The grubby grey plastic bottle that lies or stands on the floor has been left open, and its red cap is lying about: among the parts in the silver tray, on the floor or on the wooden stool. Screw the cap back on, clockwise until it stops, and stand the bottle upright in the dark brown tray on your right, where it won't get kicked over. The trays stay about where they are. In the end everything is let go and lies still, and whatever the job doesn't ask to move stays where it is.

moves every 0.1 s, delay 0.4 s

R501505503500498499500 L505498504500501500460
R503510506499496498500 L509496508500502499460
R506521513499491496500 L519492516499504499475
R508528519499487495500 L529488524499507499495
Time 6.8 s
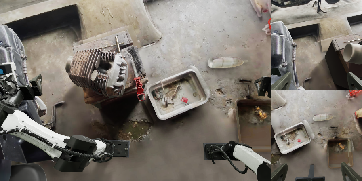C577 R620673298502587549600501495094 L392677305502555583600497500094

R508525519500488495500 L527486522499506499500
R508525522501486495500 L528484521499506499500
R507525524502484495500 L529485521498505497500
R508530526502482494500 L535486524497507496500
R506523522502486496500 L527490518497505496500
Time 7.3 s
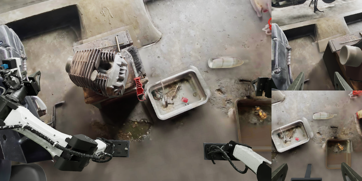C577 R621680300502589545600498501094 L397676310506556582600497495051

R506523523502485496500 L527494517496505496500
R507524524503484496500 L528495518496505496500
R508531526501482495500 L536493524496507496500
R505525520501486497500 L528494518497505497500
R505524522502485496500 L527495517496505497500
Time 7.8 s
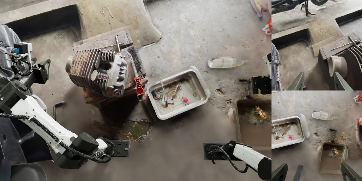C577 R624692306501590543598492516094 L408670319514556582599497485051

R506525523503484496500 L528496518496505498500
R508532525502482496500 L535495523496507498500
R506527519501486498500 L529497516496505498500
R505526520501485497500 L528498515496505498500
R505526522502484497500 L529499516496505499500
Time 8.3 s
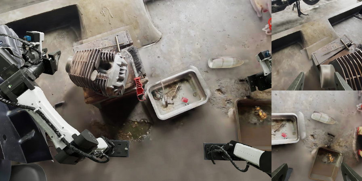C577 R627702313499591542594486532094 L419668328522558579597495476051

R507533524502482496500 L537499521496508499500
R505528517501485498500 L530499516496506499500
R505528518501485498500 L528501514496506499500
R505527521502484498500 L529502514496506500500
R506534524501482497500 L537503518496508500500
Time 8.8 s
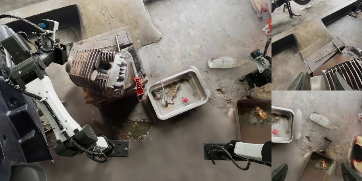C577 R630715321497591540585481549094 L433667338532560574593495464051

R504527518501485498500 L531503513496506500500
R505525519502485498500 L531504511496506501500
R507524522503484498500 L531505511496506501500
R508531525503482498500 L538506515496509502500
R506523521503486498500 L531506511497507501500
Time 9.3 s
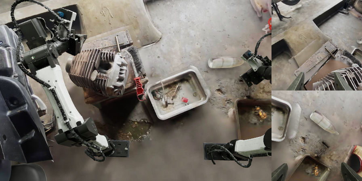C577 R633728327495593537575479563094 L446668346539562568589494454051

R507519524504485498500 L530509509496507501500
R508518528505484497500 L531510508496507502500
R509526531505482497500 L538512511496509503500
R506522522503485499500 L532510508497508503500
R506522520503485499500 L531512505497507503500
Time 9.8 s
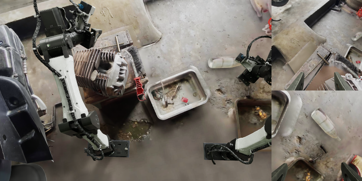C577 R635740332493594535563478574094 L458670351545564563584495445051

R508521524504484499500 L531513504497508504500
R509527529504482498500 L537515506497510505500
R506523521503485499500 L531513506498509504500
R504524518502485499500 L530516503498509504500
R505524519503484499500 L530517500498509505500
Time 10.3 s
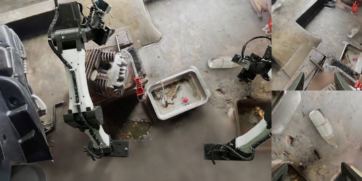C577 R638749339491594534550475583094 L470673354549567556578495438051

R508528525503483499500 L536520501498510506500
R505523518502487500500 L531519502498509505500
R504523515501487501500 L531522502498509505500
R503522515502486501500 L529521501499509505500
R505527519502485501500 L533523500500511506500
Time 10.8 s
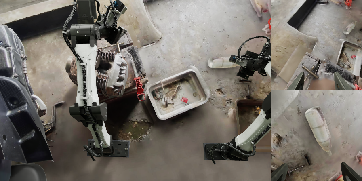C577 R641760346490594534534471590094 L483678356552570549571497429051

R502523510500488502500 L529520500500509505500
R501523507500489502500 L529525500500509505500
R500521507500489502500 L529529500500509505500
R502523511500488502500 L533532499500511506500
R500520506499490502500 L528524500500509505500
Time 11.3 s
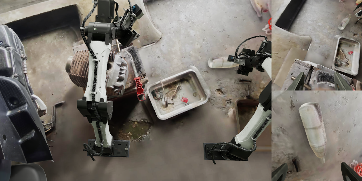C577 R645769354488593534520468593094 L496685355555573540561498421051

R498519502498491503500 L528525499501509505500
R497518500498491503500 L527528497501509505500
R498519503498491503500 L531532494501511506500
R497518498497493504500 L526525496501509505500
R496517495496494505500 L526526495501509505500
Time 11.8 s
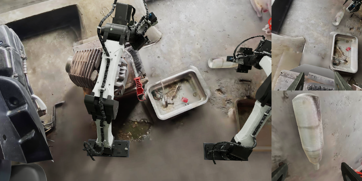C577 R647776359488593535508465593094 L508694353555577532552499415051

R495515494496494505500 L526530494501509505500
R496515496497494505500 L529537491500510506500
R495513494496495505500 L524530493500509505500
R494513492496496505500 L524530493501509505500
R493511491496497505500 L523532492501509505500
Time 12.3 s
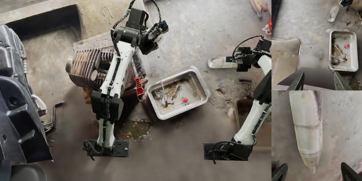C577 R648780362487593536500464593094 L518703350554580526542501409051

R493511492496497505500 L526537489501510506500
R494511492496498506500 L522530491501508505500
R494511492496498506500 L523532490501509505500
R493510491496498506500 L522533489501509505500
R493509490496498506500 L524539486501510506500
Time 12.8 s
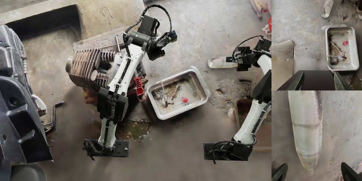C577 R649781363487593536497464593094 L527712346552583519533501406051

R493509490496498505500 L520533488500508505500
R494509490496498505500 L520534487500508505500
R493509490496498505500 L520534487501509505500
R494509490496499506500 L522539484501510505500
R493509490496499506500 L518534486500508505500
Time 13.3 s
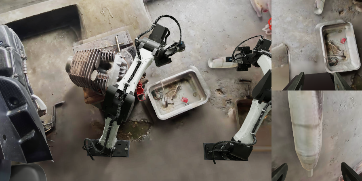C577 R649782363487592536497464593094 L535723341550586514522502403051

R493509490496499506500 L518535485500508505500
R493509490496499505500 L517536485501508505500
R493509490496499505500 L519540482501509505500
R493509490496499506500 L515534484500508505500
R494509490496499506500 L516536483500508505500
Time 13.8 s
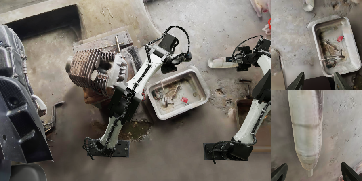C577 R649782363487592536497464593094 L543734335547588508513502401051

R494509490496499505500 L516536483500508505500
R494509490496499505500 L517541480500509506500
R493509490496499505500 L513536483500508505500
R493509490496499506500 L512537481500508505500
R493509490496499506500 L512538481500508505500
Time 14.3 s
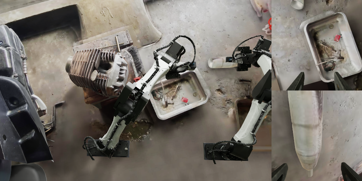C577 R649782363487592536497464593094 L550745329544590504503503400051

R493509490496499505500 L515542479500509506500
R493509490496499505500 L511536481500508505500
R494509490496499505500 L511537479500508505500
R493509490496499506500 L511537480500508505500
R494509490496499506500 L512541479500509505500
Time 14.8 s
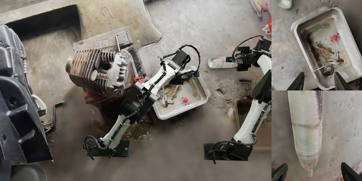C577 R649782363487592536497464593094 L555756323540592501495503400051

R493509490496499505500 L512547474500510506500
R494509490496499505500 L513547474500510506500
R493509490496499505500 L512539478501509505500
R493509490496499506500 L510537482501508504500
R493509490496499505500 L509533488501506503500
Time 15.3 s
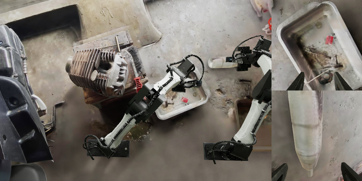C577 R649782363487592536497464593094 L561770314535594496485501401051

R494509490496499505500 L508528492501505502500
R494509490496499505500 L507525495502504502500
R494509491496499505500 L506521497502504501500
R493509490496499505500 L506518498502503501500
R493509490496499505500 L505517498502503501500
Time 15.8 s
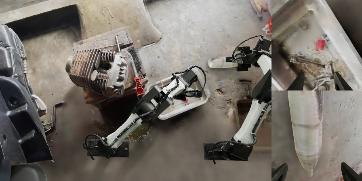C577 R649782363487592536497464593094 L564783307530595492477499403051

R493509490496499505500 L504512498501503501500
R494509490496499506500 L503512498501503501500
R493509490496499505500 L503512498
R494509491496499505500 L503514497
R495509491496499505500 L502514497
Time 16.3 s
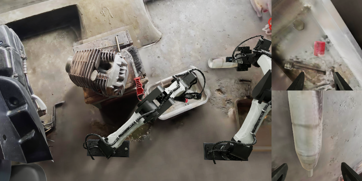C577 R649782363487592536497464593094 L565790306529595492476500403051

R495509492496499505500 L502513497
R495509492497499504500 L502511497
R496507493497499504500 L503508497
R496506494497499504500 L502506497
R496506494497499504500 L502506497
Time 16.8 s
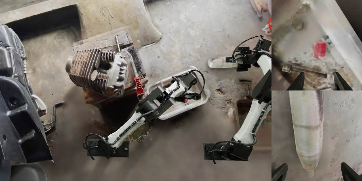C577 R648782363486593535497465593094 L565793306529595492475500403051

R496506494497499504500 L502506497
R496506494498499504500 L502506496
R496506495498499504500 L502506497
R496505495498499503500 L501506497
R497505495498499503500 L501506496
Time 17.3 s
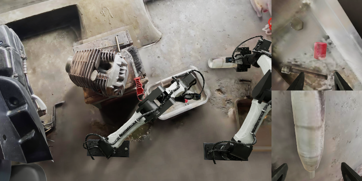C577 R648783362485593534497465594094 L565793306530595493475500403051

R497505495498499503500 L501507496
R497505496498499502500 L501507496
R497505496498499502500 L501507496
R497504496 L501507496
R497504496 L501507496
R497504496 L500506496
R497504496 L500504497
R497504496 L500503497
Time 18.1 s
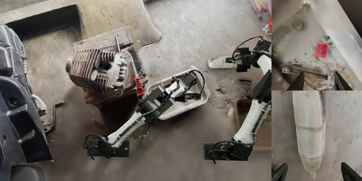C577 R648783362484593534497466594094 L565793307530595493475500403051

R497504496 L500503497
R497503497 L499503497
R498502498 L499502498
L499502499
L499502499
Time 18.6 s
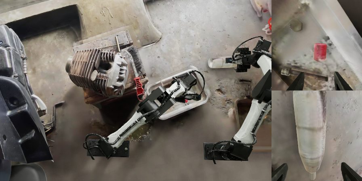C577 R648783362484593533497466594094 L566794306529595493474501403051

L498502499
L498502498
L498502498
L497502498
L497502498
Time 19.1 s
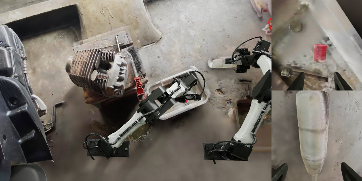C577 R647784361482593532497467594094 L566794306529595493473501404051

R501504499500500501500 L499503497
R502506499 L501504497
R503513499500500503500 L506507495499501502500
R503517499500500504500 L509509493499502502500
R501521501500500504500 L512511491499502503500
R499524501500499503500 L511512489499502504500
R495523504 L508514489498502504500
R494520506 L502514489497501505500
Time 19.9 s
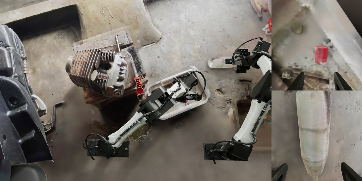C577 R648786361481593532498467594094 L568795307530595494473502404051

R494512507 L497512492497499505500
R494508509 L494511493497499505500
R495508507 L494510494497498504500
R495510506 L496510495497499504500
R494509505 L496509494498499504500
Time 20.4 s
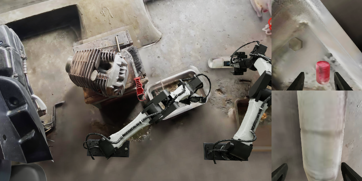C577 R648796361477592531499468595094 L575799305531595494468504405051

R493508505 L496509494498499503500
R492507506 L495510493497498504500
R491506506 L495510494497498503500
R491505505 L495510494497498503500
R491504504 L495508494497498503500
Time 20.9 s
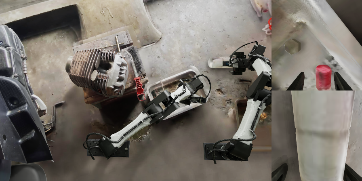C577 R649800362478592532499467594094 L576802304530595494468504405051

R492502503 L496505495498498503500
R494501503 L496504495498498503500
R494500503 L496503495498498503500
R494500503 L495503496498498503500
R493500503 L495503496498498503500
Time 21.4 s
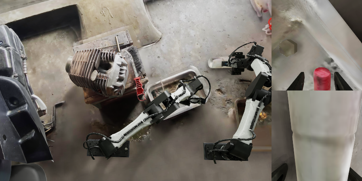C577 R648802363478592532498466594094 L576804304529595494468503405051

R493501503 L495503496497498503500
R494501503 L495503496497498503500
R494500503 L495503496497498503500
R493500502 L493503495497498503500
R493501502 L493504494497498503500
R493501502 L492504494497498503500
R493501502 L493504494497498503500
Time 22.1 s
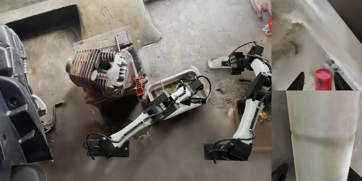C577 R648802364478592533498466594094 L577804304529595494467504406051

R493501502 L492504494497498503500
R493500502 L491505494497498503500
R493500502 L490505493497498503500
R493501502 L487507491497498503500
R493501502 L485508490497498504500
R493500502 L487505492497498503500
R493501502 L493499497
R493501502 L495498498
R493501502 L495498498
R493500502 L495498498
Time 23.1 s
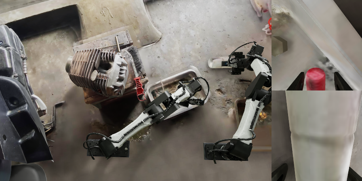C577 R648802364478592533498466594094 L573807302526596492467501405051

R493500502 L495498498
R494500501 L495498498
R495500501 L495498498
R496501500 L495498498
R496501500 L495498498
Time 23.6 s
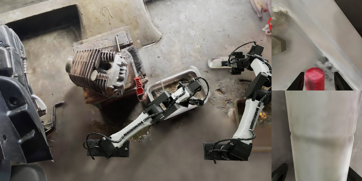C577 R648802364478592533498466594094 L573807302526596492467501405051

R496501501 L496498498
R496501501 L497498499
R496500501 L497498499
R496501501 L497498499
R496501501 L497498499
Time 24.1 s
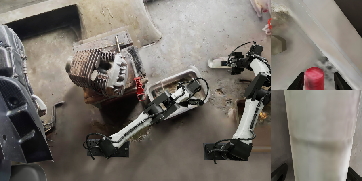C577 R647802364478592533498466594094 L573807302527596493468502405051

R496501500 L497498499
R496501500 L497498499
R496500501 L497498499
R496500501 L497498499
R496501501 L497498499
R496500501 L497498499
R497500501499501500460 L497498499499500500460
R497500501499501500460 L497498499499500500460
R496501500499501500460 L500497501501500500469
R496501500499501500460 L501497501500500500473
R496501500499501500460 L500497501500500500473
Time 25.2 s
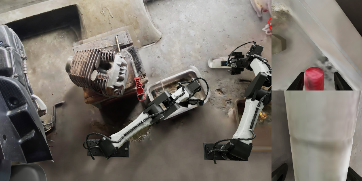C577 R647802364478592533498466594084 L573807301527596492469501405041

R496501500499501500460 L500498502500500500473
R496501500 L500498502
R496501500 L501497501
R496501500 L501497501
R496501500 L501497501
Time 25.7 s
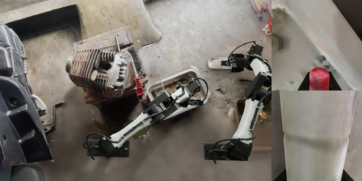C577 R647802364477592533498466594069 L572807301527596492469501405028

R496501500 L500497502
R496501500 L500497501
R496501500 L501498501
R497501500 L501497501
R497501500 L501497501
R497501500 L501498501
R497501500 L501497501
R497501500 L501497501
R497501500 L501498501
R498501499 L500498501
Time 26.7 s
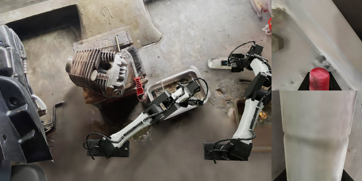C577 R647802364477592533499466594069 L572807301527596492469500405028

R501501498 L501497501
R506501497 L501498501
R507501496 L501498501
R508501496 L500498501
R508496496 L500494502
R508491495 L499490502
R509477494 L498478503
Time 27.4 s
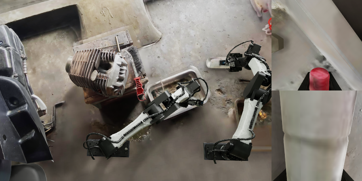C577 R645802365477592532498466594069 L572807301527596492469500405028

R509463492499502498490 L497466504
R511442492499502495490 L497447507501499498490
R516421497501502492490 L500431512502498496490
R519426508505502492490 L504441515503498495490
R517418510506501489490 L503441513502495492490
R512418502504501488490 L496444506499493491490
R503416490500500487490 L490441498496489488490
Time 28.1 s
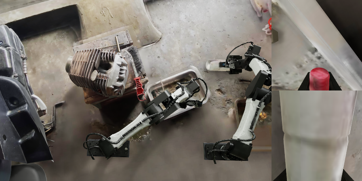C577 R643799359476593526498472596069 L568802299524597489469497405028

R499409490501499485490 L498433500496485482490
R502427495502499488490 L509444505499488482490
R498430491502499488490 L514442507499487479490
R494432484501499487490 L512441505498486477490
R486427474500497486490 L503434500494484476490
